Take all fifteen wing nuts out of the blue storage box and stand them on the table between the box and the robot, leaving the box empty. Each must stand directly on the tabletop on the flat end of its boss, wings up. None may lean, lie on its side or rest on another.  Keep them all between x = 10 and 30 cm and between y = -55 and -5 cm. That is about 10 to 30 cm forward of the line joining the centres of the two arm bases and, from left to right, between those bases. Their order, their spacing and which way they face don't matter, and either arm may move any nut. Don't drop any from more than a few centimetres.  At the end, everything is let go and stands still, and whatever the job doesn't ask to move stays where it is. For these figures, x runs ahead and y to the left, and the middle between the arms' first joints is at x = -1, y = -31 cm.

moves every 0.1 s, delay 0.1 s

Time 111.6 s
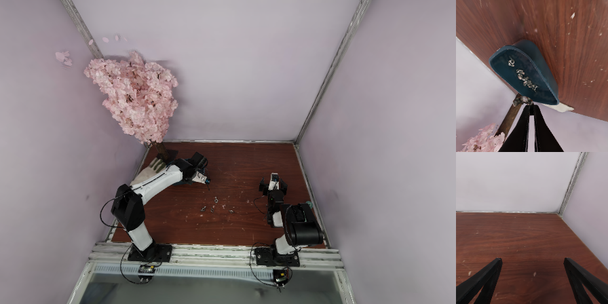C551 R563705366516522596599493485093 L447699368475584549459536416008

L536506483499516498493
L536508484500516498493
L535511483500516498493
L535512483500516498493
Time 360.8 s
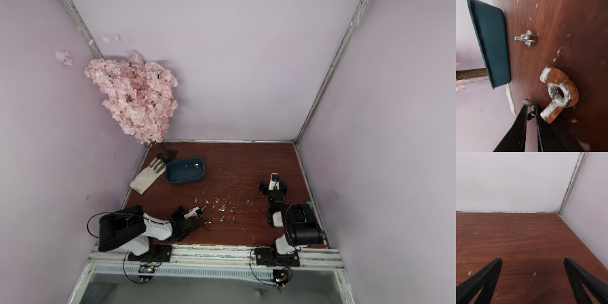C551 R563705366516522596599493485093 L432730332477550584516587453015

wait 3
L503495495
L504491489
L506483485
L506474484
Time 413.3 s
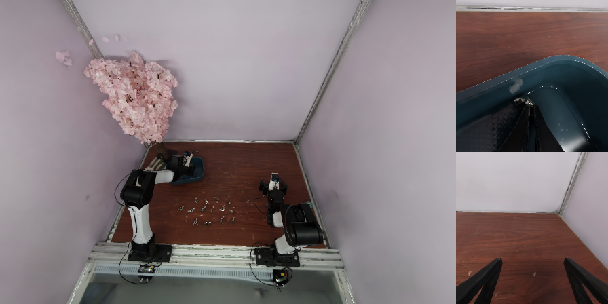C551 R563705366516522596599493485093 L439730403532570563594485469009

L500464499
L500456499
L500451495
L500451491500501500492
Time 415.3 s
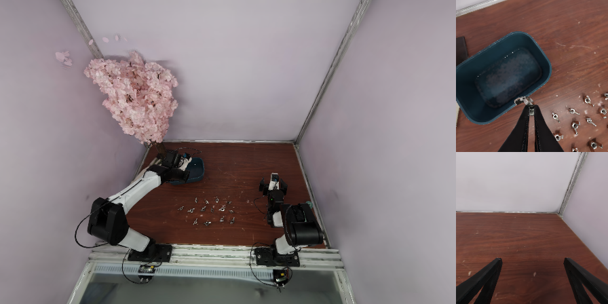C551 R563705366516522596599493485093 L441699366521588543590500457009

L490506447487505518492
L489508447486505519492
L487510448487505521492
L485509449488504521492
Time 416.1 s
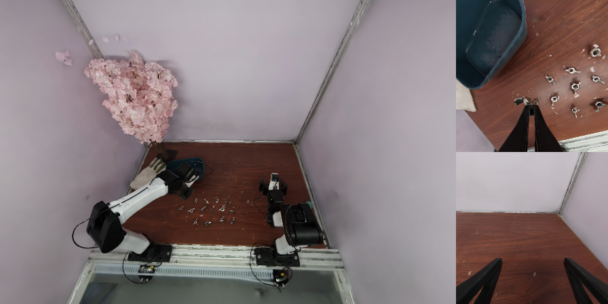C551 R563705366516522596599493485093 L443704342494596527578521441009

L479518453489503527492
L478520454489504528492
L476520455491504529492
L476518457492504529492
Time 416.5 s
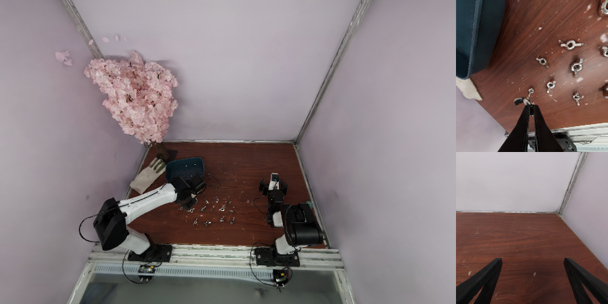C551 R563705366516522596599493485093 L443710331476595522567532433009

L475517458493505530492
L475515460494505531492
L475514463496505530492
L474513465497505530492
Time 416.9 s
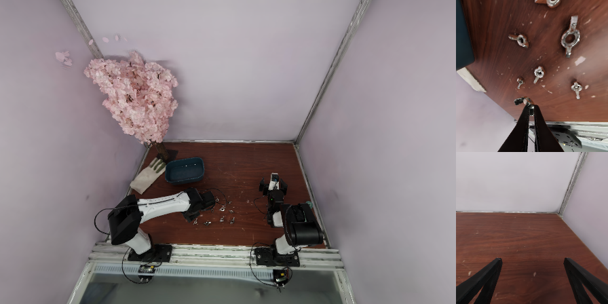C551 R563705366516522596599493485093 L443718320456588521551543425009

L474512471498504526493
L474511477498503522492
L475504485499501517493
L477502491500500513492
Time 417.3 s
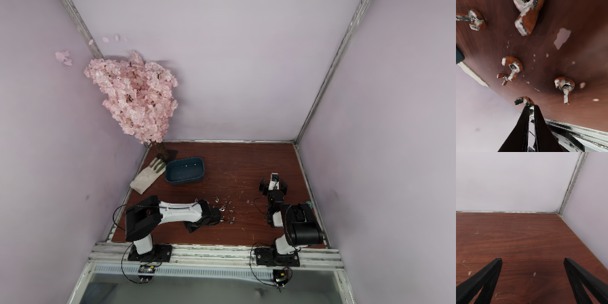C551 R563705366516522596599493485093 L441725313444580522539549422009

L480503494501499511492
L481504495500500510493
L482503494500500510493
L482502495500500509492
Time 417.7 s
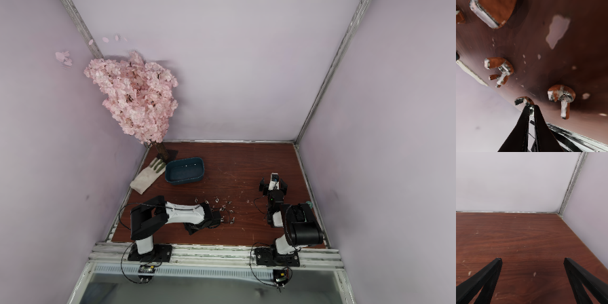C551 R563705366516522596599493485093 L441729313442578522538550422009

L482501495500500509493
L481499495499500509493
L482501494499499508493
L483504493498499508493
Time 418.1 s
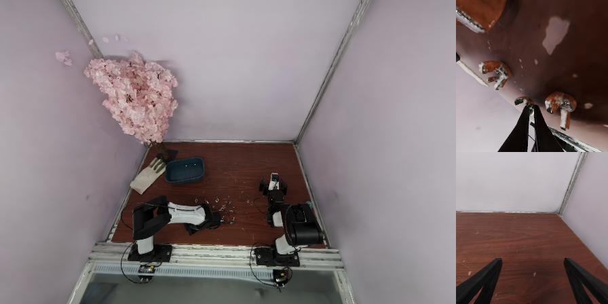C551 R563705366516522596599493485093 L440729313441577524536552423009

L484504493498499507493
L484504492497498507493
L485503492497497505493
L486503491497497505493
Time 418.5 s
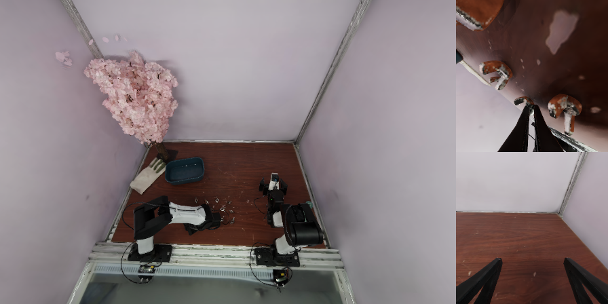C551 R563705366516522596599493485093 L440730314440576526534554423009

L486503491497497505493
L486503491497497505493
L486503491497497505493
L486503491497497505493
L490503494497497505514
L494503496497497505511
L494503496497497505508
L492500496497498504500
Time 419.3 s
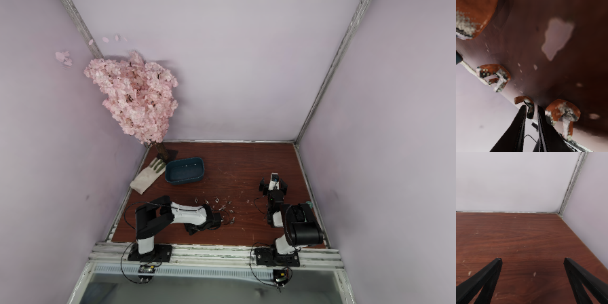C551 R563705366516522596599493485093 L440730314439575526533554423019

L496495494498497503500
L499490493498497502500
L504481492500496500500
L504473491501495500500
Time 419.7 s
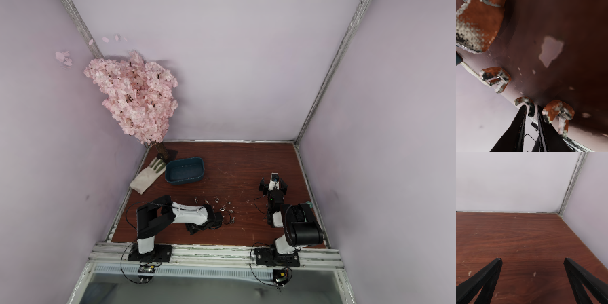C551 R563705366516522596599493485093 L443730314441577525536553423019

L503466490504492498500
L500462490507490495500
L497461491509487493500
L495464491510486491500
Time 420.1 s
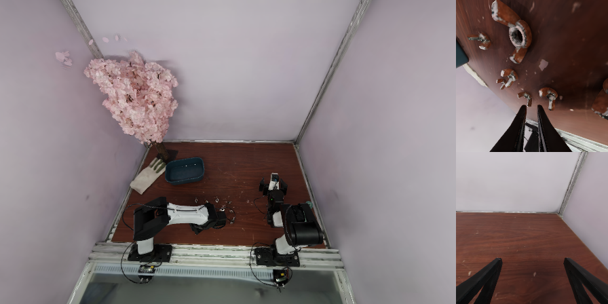C551 R563705366516522596599493485093 L450724314450582528548553430019

L495468492510485491500
L495471492510484490500
L496473493509484489500
L497474494509484488500
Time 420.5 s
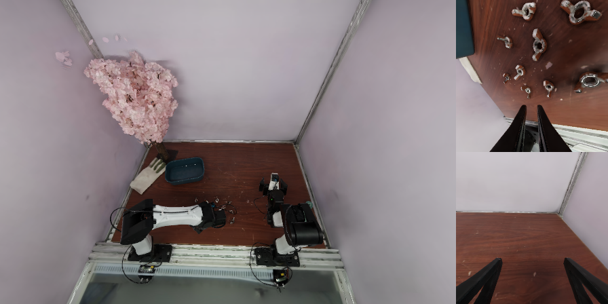C551 R563705366516522596599493485093 L454717313460586531565551443019

L500476495509484487500
L503479496509484486500
L505482497508483484500
L506483498508483483500
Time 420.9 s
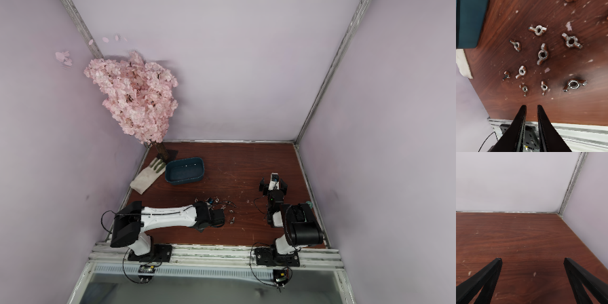C551 R563705366516522596599493485093 L457712313471589534580543457019

L507484498507483483500
L508486498507484482500
L508489498506484482500
L507491499505484482500
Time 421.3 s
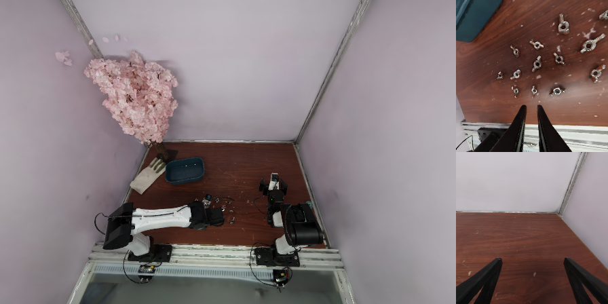C551 R563705366516522596599493485093 L463709314485591538592527472019

L500494498503487488500
L497497496502489491500
L496498496501490492500
L496498496501490492500
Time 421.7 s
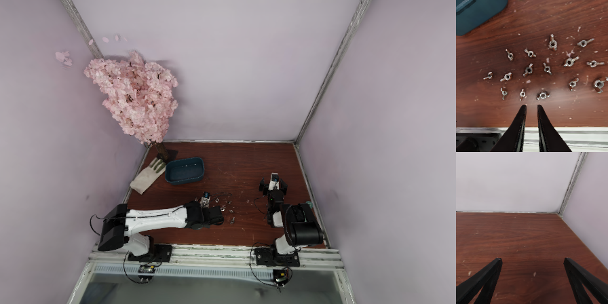C551 R563705366516522596599493485093 L467708315494592540598514483019

L494498496501492494500
L495498496501492493500
L495499496501492493500
L494499496500492494500
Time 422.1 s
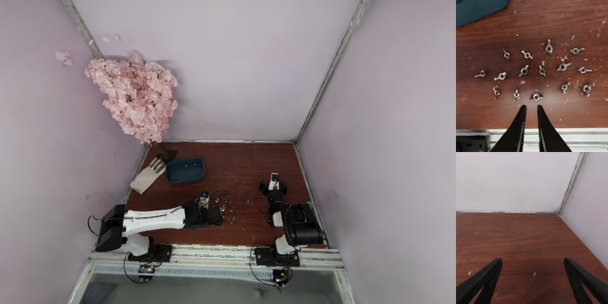C551 R563705366516522596599493485093 L469707315500591541599504490019

L492499496500494496500
L490500495499496499500
L488500495
L487500495
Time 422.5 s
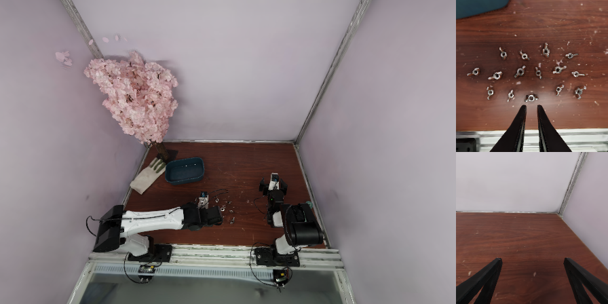C551 R563705366516522596599493485093 L471707315504591542600499494019

L486500494499499503500
L486500494499499503500
L486500494499499503500
L486500495499499503500
L485500495499499503500
L485500495499499503500
L485500495499499504500
L485500495499499504500
L485500495499499504500
L485500495499499504500
L485500495499499504500
L485500495499499504500
L486500496499499503500
L489500497499500503500
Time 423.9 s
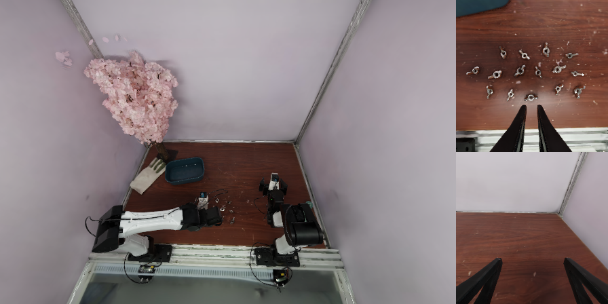C551 R563705366516522596599493485093 L469707314504591542600498495019

L493500498
L496501499
L497501499
L497501499
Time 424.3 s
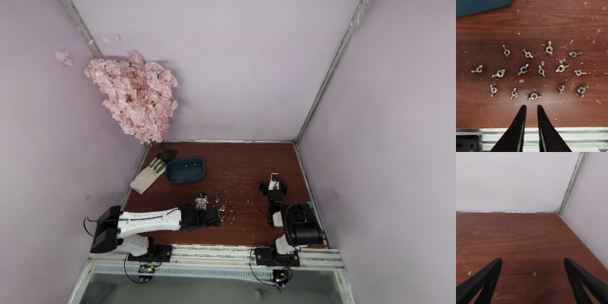C551 R563705366516522596599493485093 L468707314503591542600499495019

L497500500
L497501500
L497500499
L497501499
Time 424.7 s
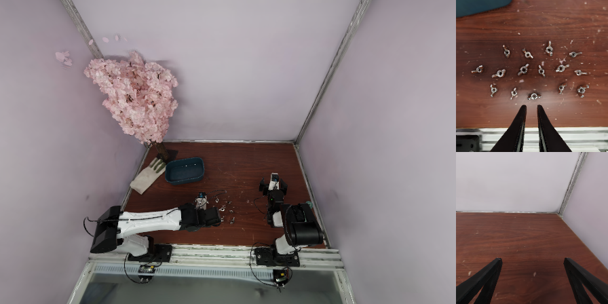C551 R563705366516522596599493485093 L468707314503591542600499495019

L497500500
L497501500
L497501499
L497501500
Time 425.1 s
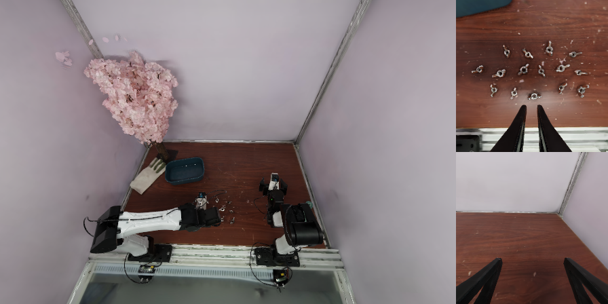C551 R563705366516522596599493485093 L468707314503591542600499495019

L497501500
L497501500
L497501500
L497501500
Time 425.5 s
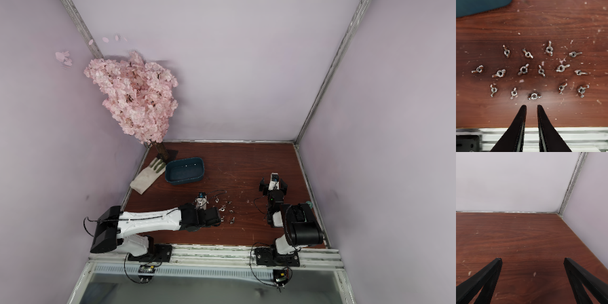C551 R563705366516522596599493485093 L468707314503591542600499495019

L498500500
done
